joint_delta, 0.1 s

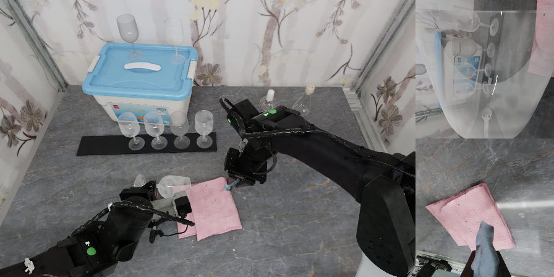R joints 32 109 85 -60 -17 45, 295 -62 94, -7 30 -95, -22 -94 -28, 21. L joints -51 62 20 8 -37 57, 266 147 123, 89 -12 -44, -45 -14 -88, 7. Camera -6 -2 712, 58 2 -81, 2 -100 -1

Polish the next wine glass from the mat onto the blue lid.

R510318390580497513479 L677408521492679418493
